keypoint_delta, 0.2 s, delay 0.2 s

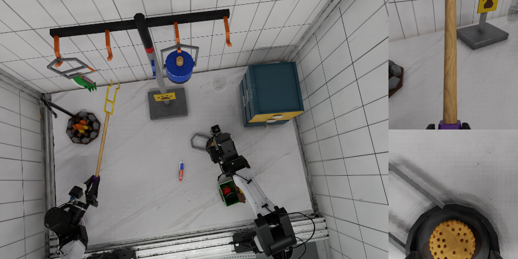R 105 1112 145, -18 89 43, 93 1 37, 60. L -382 1029 -1, 37 27 89, 93 -2 -38, 20. Camera 1164, 0 98 19, 100 0 0

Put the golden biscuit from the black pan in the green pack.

R498521500493497501501497505 L500500500490501504510500496
